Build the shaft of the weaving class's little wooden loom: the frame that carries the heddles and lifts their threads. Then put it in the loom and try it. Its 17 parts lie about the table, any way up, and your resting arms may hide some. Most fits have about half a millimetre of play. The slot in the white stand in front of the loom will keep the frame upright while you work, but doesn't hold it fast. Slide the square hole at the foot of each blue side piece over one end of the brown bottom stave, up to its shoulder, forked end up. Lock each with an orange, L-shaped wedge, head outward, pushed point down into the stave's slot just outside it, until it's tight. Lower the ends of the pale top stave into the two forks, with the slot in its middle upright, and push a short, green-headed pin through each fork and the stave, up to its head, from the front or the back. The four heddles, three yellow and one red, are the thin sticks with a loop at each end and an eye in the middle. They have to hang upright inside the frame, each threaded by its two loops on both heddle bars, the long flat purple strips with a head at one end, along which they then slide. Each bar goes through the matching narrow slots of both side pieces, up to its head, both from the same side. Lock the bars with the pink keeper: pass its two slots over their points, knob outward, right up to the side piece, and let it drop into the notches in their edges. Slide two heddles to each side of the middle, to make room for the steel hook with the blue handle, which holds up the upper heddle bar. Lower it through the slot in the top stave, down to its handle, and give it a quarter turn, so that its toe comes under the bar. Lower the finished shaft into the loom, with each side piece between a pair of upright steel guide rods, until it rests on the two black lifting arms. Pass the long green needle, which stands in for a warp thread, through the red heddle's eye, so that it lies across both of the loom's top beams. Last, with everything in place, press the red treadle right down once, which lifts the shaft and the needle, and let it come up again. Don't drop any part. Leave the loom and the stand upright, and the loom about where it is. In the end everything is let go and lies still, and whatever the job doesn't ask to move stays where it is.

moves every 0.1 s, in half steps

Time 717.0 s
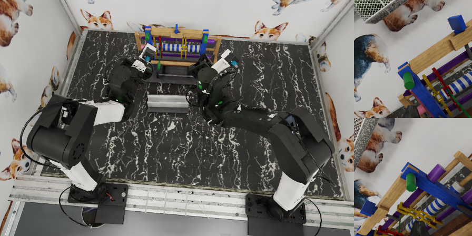C566 R525650376503511599563577489000 L473648383527496596582553479000

R500506480470496513500 L473480452
R507522487461500512500 L470480445503500500500
R516522488457502513500 L473478445
R524524479454506513500 L477476454
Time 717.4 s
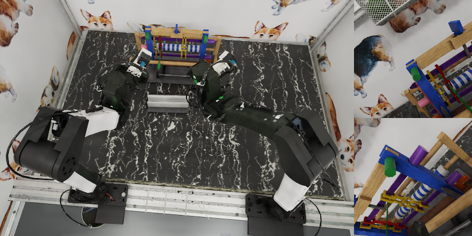C566 R524657375501531595562574475000 L470645376527495596582553480000

R530530474452508510500 L483480465
R533540467451512508500 L489490476
R533550461448514505500 L492500483
R534548456448516505500 L493508485
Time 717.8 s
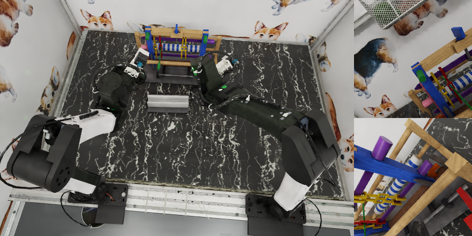C566 R528663372505554584559567454000 L469642374527494596582553480000

R536546455447516503500 L495508486
R537550453446518502500 L495504486
R538552451444520500500 L495502486
R534554456443520499500 L495502486
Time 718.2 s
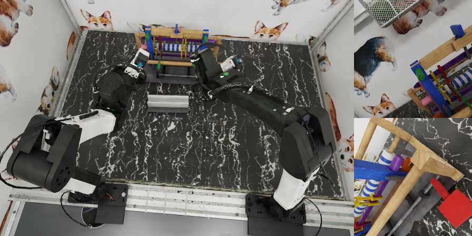C566 R531668369509572569554554436000 L469643374527495596582553480000

R529554462442518497500 L495502486
R523556474446514496500 L495500486
R523556477452510494500 L495500486
R520550477459508493500 L495502486
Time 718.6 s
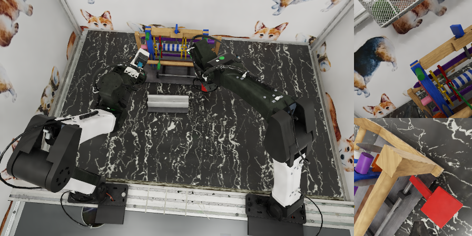C566 R532676369513586549551537422000 L469643374527495596582553480000

R516536478468506495500 L495500486
R514524482479506496500 L495500486
R513518485488504497500 L495500486
R513518487493506498500 L495500486
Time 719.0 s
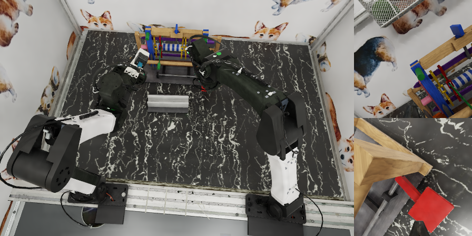C566 R533680368514590540551528419000 L469643374527496596582553480000

R511518494496506498500 L495500486
R510522497498506497500 L494498489
R510524497498506497500 L497494492
R510518497498506497500 L498494497
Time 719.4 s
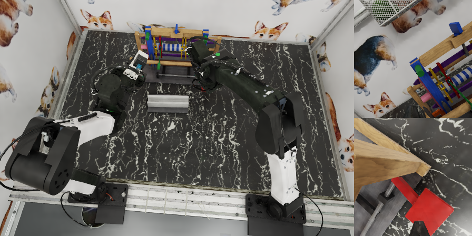C566 R533682368515591539551527419000 L468643373527496596582554479000

R510512497 L500496497
R510508497 L500496497
R510504497 L499496498
R510502497 L499496498
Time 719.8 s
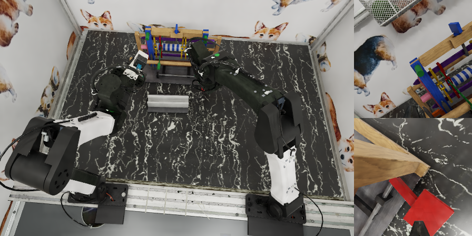C566 R533683368515591539551526418000 L468643373527496596582554479000

R510502497 L499496498
R510502497 L499494498
R510502497 L499496498
R510502497 L500496497
R510502497 L500496497
R508502497 L499496498
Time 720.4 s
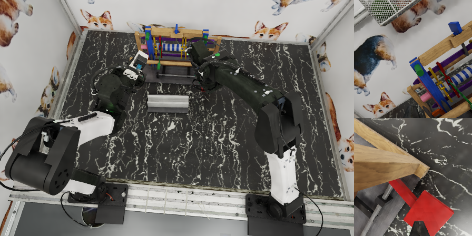C566 R533683368515591539550527418000 L468644373527496596582554479000

R508502497 L499494498
R508502497 L500494497
R506502495 L499494498
R508502497 L499494498
R508502497 L500494497
R506502495 L500494497
R505502496 L500494497
R506502495 L499494498
R506502495 L499494498
R506502495 L500492497
R506502495 L499492498
R506502495 L499492498
R505500496 L500494500
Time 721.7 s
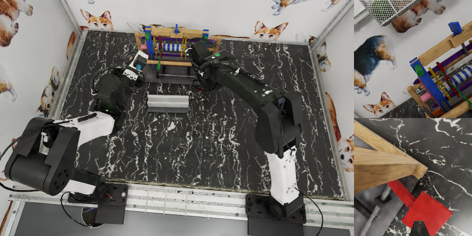C566 R534684367516591538550526417000 L468643372527496596582554479000

R504498499 L500494500
R504496499 L500494500
R503496500 L500496500
L500494500
R503498500 L500494500
R501502502 L500496500
R502504503 L500496500
R505510504503500498500 L500496500
R506514505505500496500 L500494500
R508518504 L500496500
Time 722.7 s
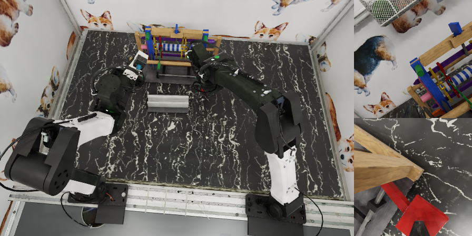C566 R535686367517591537550525417000 L468643372527496596582554479000

R505514506503500498500 L500496500
R503512508 L500496500
R497510500
R495514491499498498500
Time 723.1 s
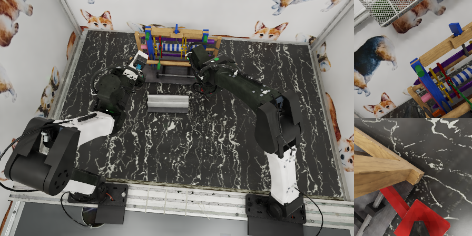C566 R535687367518590539549526417000 L468643372527495596582554479000

R492516483
R495522481494498499500
R497530477492498499500
R496534472490496500500
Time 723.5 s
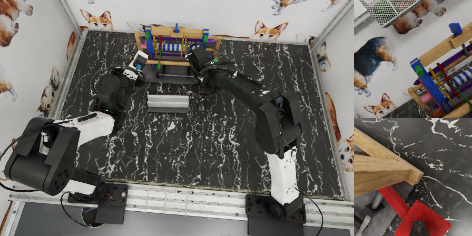C566 R535688367518590540549527417000 L468643372527495596582554480000

R496536472487496500500
R496540472487496500500
R496542472486496498500
R497550470483496498500
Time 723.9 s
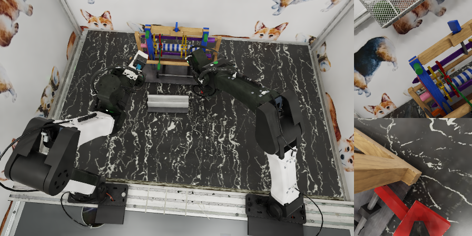C566 R535690367518590540549527417000 L468643372527495596582554480000

R498552468482496496500
R499558466480496498500
R500564464479496496500
R499570463478496494500
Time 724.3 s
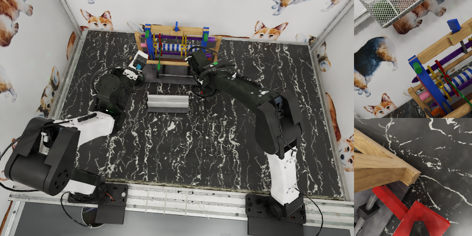C566 R535691367518590540550527417000 L468643372527495596582554480000

R501568462478496494500
R502572460476496496500
R502572458476496496500
R505570461475498497500
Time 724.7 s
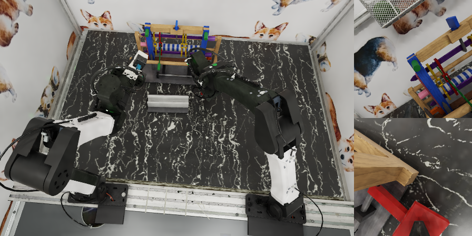C566 R535692366518590540550526417000 L468643372527495596582554480000

R506566462474498500500
R506562462476498498500
R505560464476498498500
R503558462476498498500
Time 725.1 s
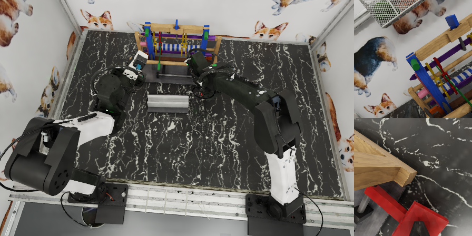C566 R535693366518590539550526417000 L468643372527495596582554480000

R503558462476498498500
R501558462476498498500
R501558462476496498500
R501558462476496498500
R503558462476498498500
R507564457474498495500
R512570450471498495500
R506570452472496496500
R502572453472496499500
R501576449469496499500
R504580446468496497500
R506584442465496497500
R509588440464496495500
R509590437464496495500
R509590437464496495500
R509590437464496495500
R509590437464496495500
R509590437464496495500
R509590437464496495500
R509590437464496495500
R509590437464496495500
R509590437464496495500
R509590437464496495500
R509590437464496495500
R506566455472498496500
R502540473483498498500
R500538474483498498500
R494538476483496501500
R488538479484496505500
R489518483488496504500
R492498486491496505500
R491482492494498505500
R491470495498498507500
R491470495498496507500
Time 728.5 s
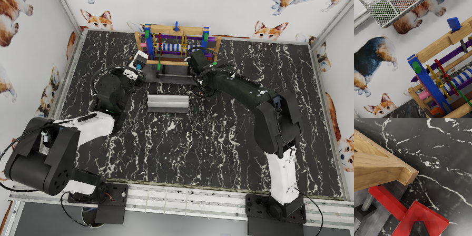C566 R535691366518590539549526417000 L468643372527495596582554480000

R492470496499496506500
R492468499499496506500
R492470499499496506500
R492474499498496504500
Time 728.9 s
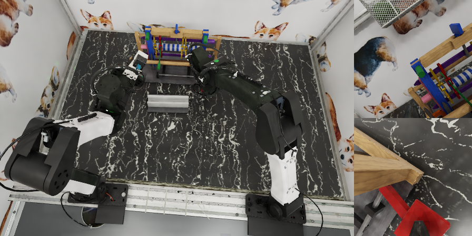C566 R535688367518590540549528417000 L468643372527495596582554480000

R490478497498494504500
R492482499497494502500
R492482503498494504500
R492484506498494501500
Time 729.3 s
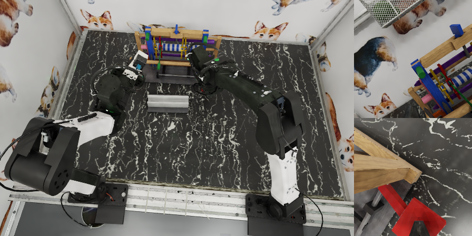C566 R535687367518590539550526417000 L468643372527495596582554480000

R492490509
R492490509
R495492509
R494470505500496503500
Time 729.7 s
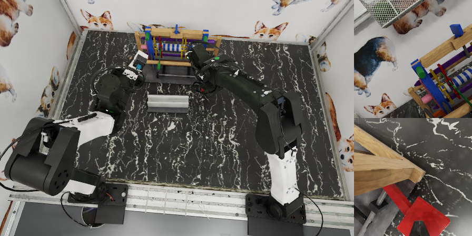C566 R535686367518590539550526417000 L468643372527495596582554480000

R492446503504496505500
R490438500504496505500
R492438496504498505500
R491436495504498505500 L500500500502500499540
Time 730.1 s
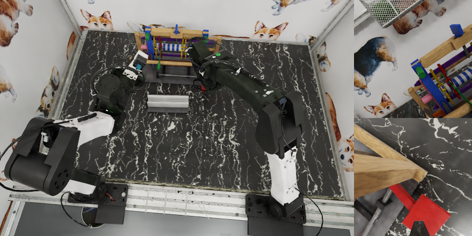C566 R535682368518590539550526417000 L468643372527495596582554480006

R491436495504498505500 L500500500502500499540
R492442483504498505540 L500500500502500499526
R494450469504498502540
R496448452502498503526
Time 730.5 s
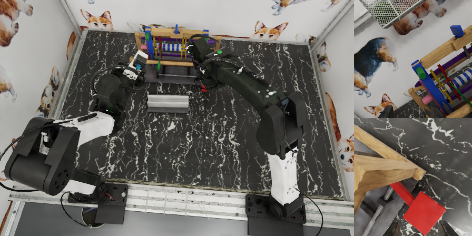C566 R535679366518591538550525417039 L468642372527494596582554480039

R496442442
R494442456506498505500
R496444465506500505500
R497452470505500504500
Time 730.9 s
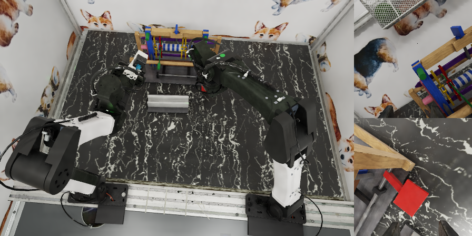C566 R535674360518591538550525417039 L468642372527494596582554480039

R498458468
R498460468 L499504498
R498458471
R497456477505498504500
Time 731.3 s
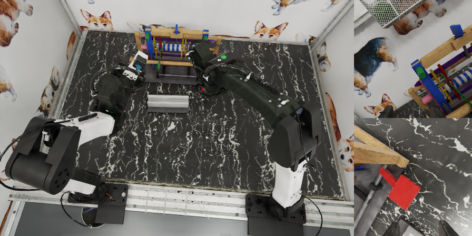C566 R536673356518591538550525417039 L468643372527494596582554480039

R500462477
R503468478504500502500
R503472478
R499472486
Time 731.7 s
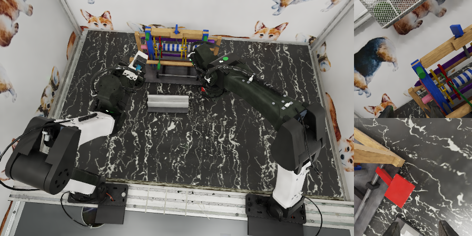C566 R537672354518591537549524416039 L468643372527494596582554480039

R497472490
R497470492505498504500
R495470494505498504500
R495470494505498504500
R497470492505498504500
R495470494505498504500
R495470494505498504500
R495470494505498504500
R495470494505498504500
R495470494505498504500
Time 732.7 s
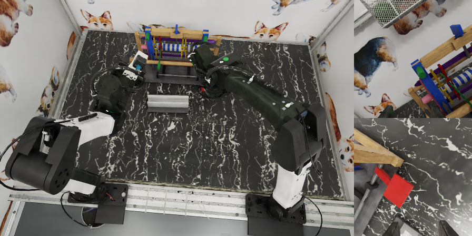C566 R537672353518591537549524416039 L468643372527494596582553480039

R495472494
R496480495
R498492497
hold
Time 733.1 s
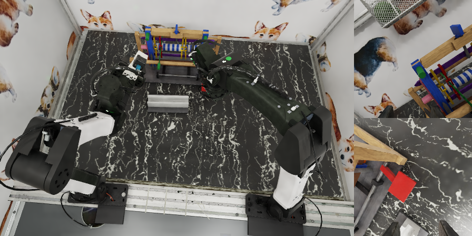C566 R536668353516591539549527417039 L468643372527494596582553480039

hold
hold
hold
hold
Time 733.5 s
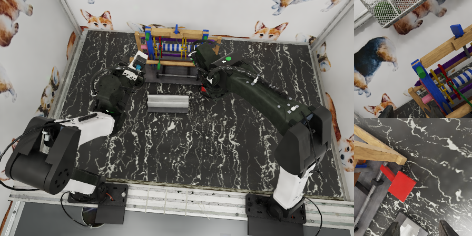C566 R536668352516591539549527417039 L468643372527494596582553480039

hold
hold
hold
hold
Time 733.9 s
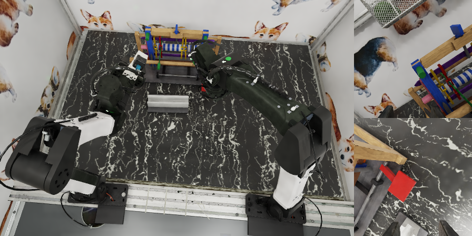C566 R536668352516591539549527417039 L468643372527494596582553480039

hold
hold
hold
hold
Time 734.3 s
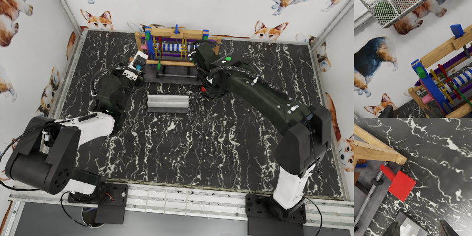C566 R536668352516591539549527417039 L468643372527494596582553480039

done
